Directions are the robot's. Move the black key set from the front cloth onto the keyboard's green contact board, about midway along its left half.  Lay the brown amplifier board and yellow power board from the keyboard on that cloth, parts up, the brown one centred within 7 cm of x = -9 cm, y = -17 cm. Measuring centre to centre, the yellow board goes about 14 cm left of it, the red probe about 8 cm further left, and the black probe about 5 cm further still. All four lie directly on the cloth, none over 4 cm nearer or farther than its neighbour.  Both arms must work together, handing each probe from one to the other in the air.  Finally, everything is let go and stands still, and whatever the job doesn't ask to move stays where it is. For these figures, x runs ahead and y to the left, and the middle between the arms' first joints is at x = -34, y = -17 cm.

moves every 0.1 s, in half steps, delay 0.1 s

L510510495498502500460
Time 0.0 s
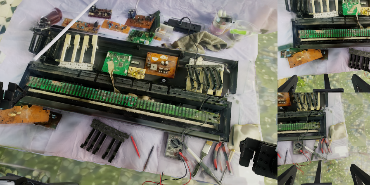C566 R579629267513588546597499474095 L407632309512590542597498476094

L521518490496502502460
L550544475492506503460
L571558465492506505467
L590574456493506507477
L598582455495504507493
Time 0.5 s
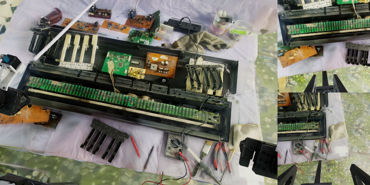C566 R579629267513588546597499474095 L420643302513594531594498467023

L601588459495500507500
L601590463495498507500
L603588465494496505500
L607592466492496505500
L608600468490494505500
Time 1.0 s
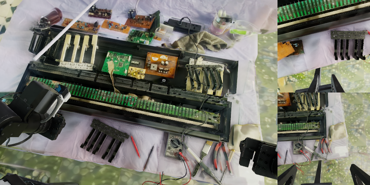C566 R579629267513588546597499474095 L440661290510597521590500457023

L608606468492494505500
L596606475496494502500
L587604480498494500500
L562578494502492498500
L544556502504492496500
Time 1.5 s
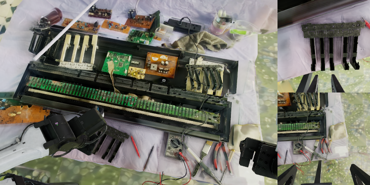C566 R579629267513588546597499474095 L460685281504599512588502453023

L525528508506492495500
L511512507506494497500
L503508506
L496506502
L494506501
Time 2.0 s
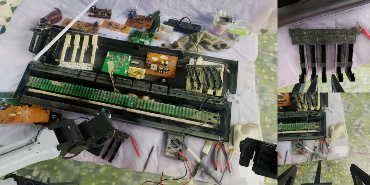C566 R579629267513588546597499474095 L463688282508599514590499456023

L492506499
L494506499
L494506501
L496504500
hold
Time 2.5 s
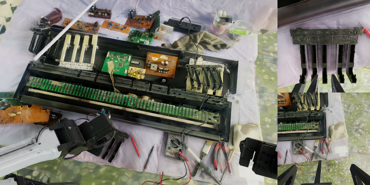C566 R579629267513588546597499474095 L463689282506599515590501456023

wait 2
L502514502
L505526506
L507544509
L511552515
L513550515
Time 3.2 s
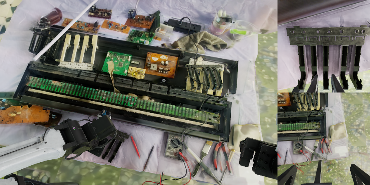C566 R579629267513588546597499474095 L462694282504599514590503457023

L516544517
L516532517503500494500
L516526517503500494500
L511520515501500494500
L507516513
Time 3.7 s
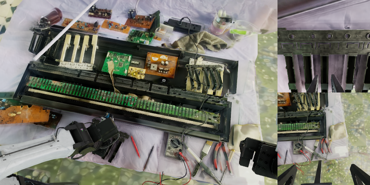C566 R579629267513588546597499474095 L464702282504599514590503456023

L505510512
L505504510
L505500508
L503500506
L501500506
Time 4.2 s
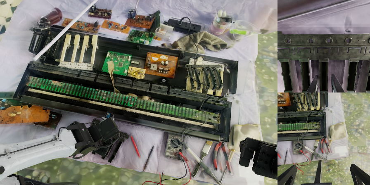C566 R579629267513588546597499474095 L464704283505599514590502457023

L501500506
hold
hold
hold
hold
hold
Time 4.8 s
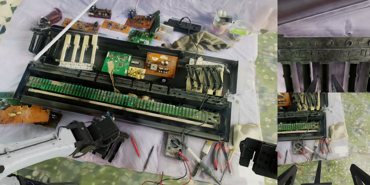C566 R579629267513588546597499474095 L464704284506599514590501456023

hold
hold
L500500500500498500476
L500500500500498500476
L500500500500500500489
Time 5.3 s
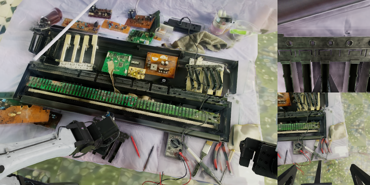C566 R579629267513588546597499474095 L464704284506599514590501456011

L500500500500498500489
L500500500500500500489
L500482500
L498464502
L495412509
L495360516
L478338550506494495490
L455348574504492496490
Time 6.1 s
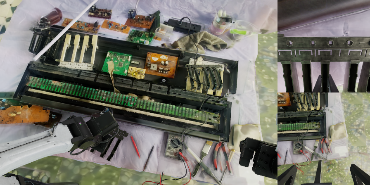C566 R579629267513588546597499474095 L464694286505599513591501458011

L413406602498488502490
L392454618495488507490
L393480626495490507490
L404492635496492504490
L421492628500496500490
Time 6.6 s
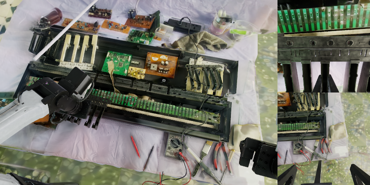C566 R579629267513588546597499474095 L446680312503599514597501474011

L432490619502496498490
L452504591
L468520571502502498490
L484534544
L497536536506506497490
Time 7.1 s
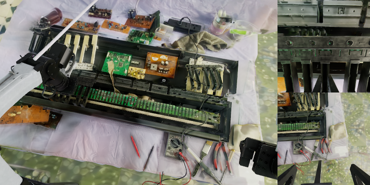C566 R579629267513588546597499474095 L431686332500599511598502481011

L505528530510506497490
L506526522508504497490
L503524516506504497490
L503522514
L503510512
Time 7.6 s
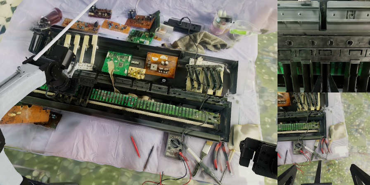C566 R579629267513588546597499474095 L431692334501599513598502480011

L503504510
L503502508
L502502504
L502502504
hold
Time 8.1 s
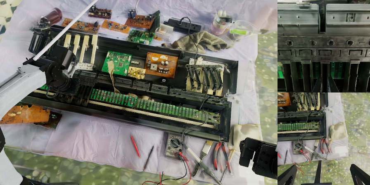C566 R579629267513588546597499474095 L432693335503599515598500480011

hold
hold
hold
hold
L500500498498500500514
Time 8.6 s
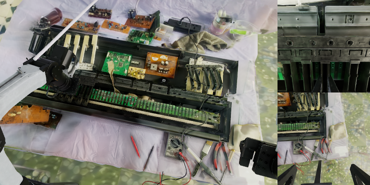C566 R579629267513588546597499474095 L432693336503599515598500479011

L500500498498500500511
L500500498498500500510
hold
L500496500
L500496500
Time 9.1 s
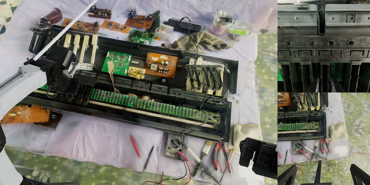C566 R579629267513588546597499474095 L432693336503599515598501479022

R490506501498498500460 L500478498
R480514502498496500460 L498462498
R454534506492490501460 L506420495504498500500
R428550509490484499474 L514384495508498497500
R403564511488478499484 L556384495516498497516
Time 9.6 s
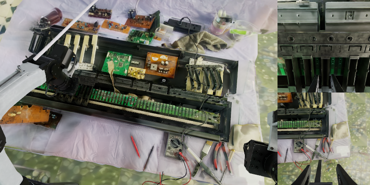C566 R575633268510590543598499479040 L432690335502599512598501479022

R393572512486478497500 L594398493526498494516
R387576514486478497500 L642430491532498495508
R387578518486480497500 L666456495535494493500
R389582520486480497500 L674462512543488492500
R390586524486482495500 L675466528549484489500
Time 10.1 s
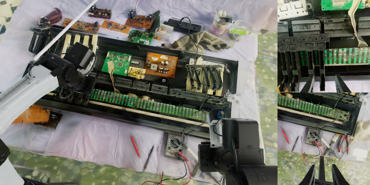C566 R549649270501594534600498504031 L454678332505597524597502474037

R388590524484482495500 L664482541545482490500
R386588524484480497500 L653490548543482490500
R386588524484480497500 L627504575537482489500
R386590524484478497500 L609514595533484491500
R385596520486480497500 L574522606525486492500
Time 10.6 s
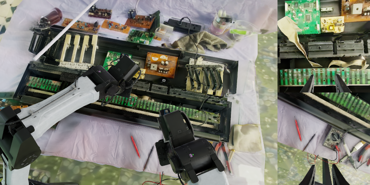C566 R524667274497598521597498524031 L487680337507590544597504476037

R387600520486480499500 L549528602520490494500
R401596519490486501500 L528522582514492495500
R413592520494490503500 L515510573512494497500
R437566518498496504500 L509500551510496497500
R457548514 L505496536508498499500
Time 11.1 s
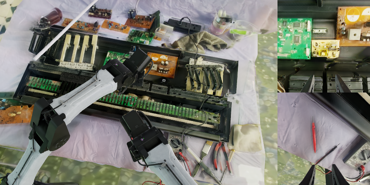C566 R505687277498599511593497538031 L496688353508586550598502481037

R477526508 L504494518506498501500
R488516501 L503494512506498501500
R495512492 L501494510
R497512488494500499500 L501492508506498501500
R499512486492500499500 L501492508506498501500
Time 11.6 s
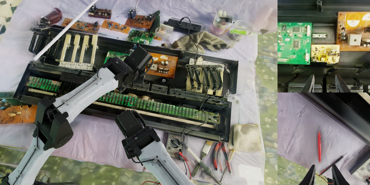C566 R501690279496599514593499537031 L496688355508586551598502481037

R501512488494500499500 L501492510506498501500
R501508490 L501492508
R501504492 L503494506
R501504494 L502498502
R504502496 L504498502
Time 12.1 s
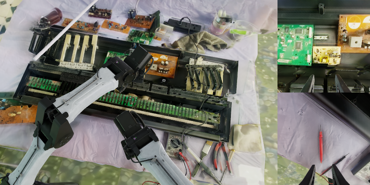C566 R500692279495599513593499537031 L496688356507585553598503482037

R504502498 L504498502
L504498502
L504500500
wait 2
R495510509 L502508504
R489522517 L503516508498502498500
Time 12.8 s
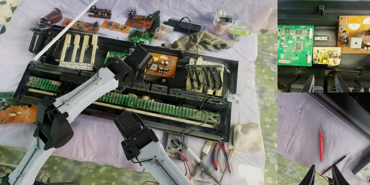C566 R501692278496599512593499537031 L496687356507584553598503482037

R481538530 L502534518496504500500
R474546541502502502500 L502548526494504501500
R472540545504502504500 L501552528494504499500
R472530545509502505500 L494552523492502499500
R477520536511502507500 L493542515494502499500
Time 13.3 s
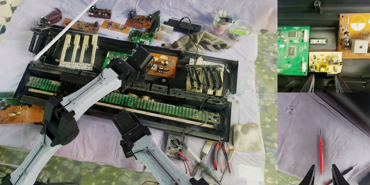C566 R499703280499600507593498537031 L497696360506585552598505481037

R481518532509502507500 L499530514
R484514526509502505500 L503520510
R490516519506502503500 L503518508
R491510515 L500518504
R495506511 L496516502
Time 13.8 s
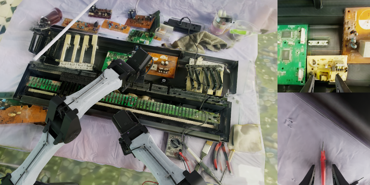C566 R497706283497599510593499537031 L497700362507585552598504480037

R497504508 L496514500
R499504506 L494514501
R499504506 L494516499494500499500
R499504506 L494514499494500499500
R498504504 L494514499
